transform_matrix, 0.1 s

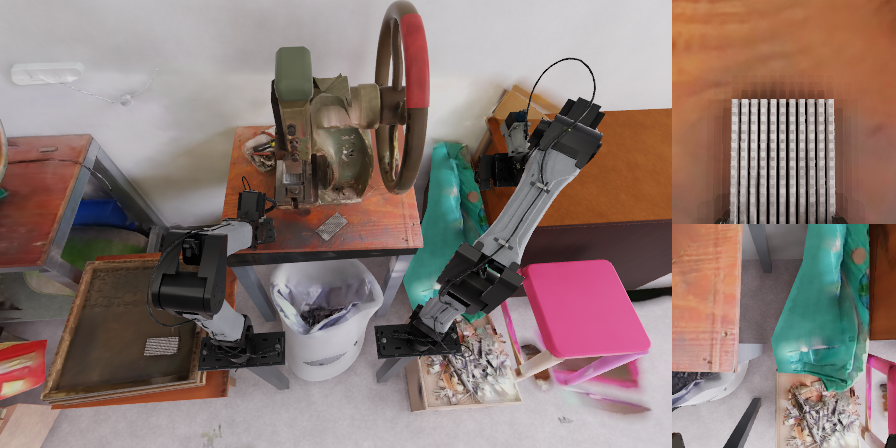R 268 -382 314, 47 0 -88, -1 -100 -1, 92. L 329 193 14, 48 7 -87, 14 -99 0, 45. Camera -175 2 919, 50 -3 -87, -6 -100 0
right matrix: 0.880 -0.015 0.474 0.268 -0.017 -1.000 0.000 -0.382 0.474 -0.008 -0.880 0.314; gripper: 0.092
left matrix: 0.866 0.139 0.481 0.329 0.121 -0.990 0.070 0.193 0.486 -0.003 -0.874 0.014; gripper: 0.045

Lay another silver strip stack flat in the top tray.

right matrix: 0.880 -0.015 0.475 0.268 -0.017 -1.000 0.000 -0.382 0.475 -0.008 -0.880 0.314
left matrix: 0.874 0.139 0.466 0.326 0.120 -0.990 0.071 0.192 0.472 -0.006 -0.882 0.013; gripper: 0.036
